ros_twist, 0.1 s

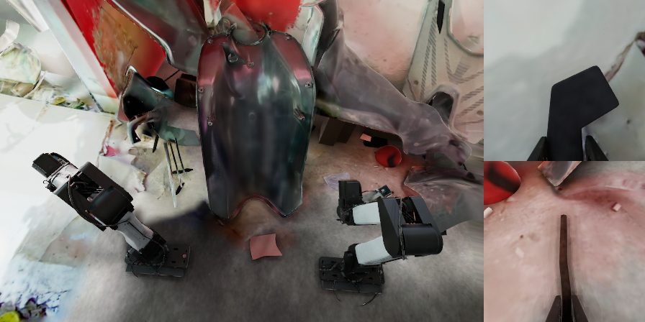R 236 -408 16, 43 -70 -57, -87 -50 -4, 11. L 204 617 64, 36 32 -88, 73 -68 5, 36. Camera -198 40 990, 51 2 -86, 8 -100 2

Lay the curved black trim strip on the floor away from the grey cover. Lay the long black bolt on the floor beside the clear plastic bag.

right_twist: {linear: {x: 0.000, y: 0.000, z: 0.000}, angular: {x: 0.00, y: 0.00, z: 0.00}}
right_gripper: {position: 0.000}
left_twist: {linear: {x: -0.023, y: 0.023, z: -0.074}, angular: {x: 0.01, y: 0.12, z: 0.21}}
left_gripper: {position: 0.020}
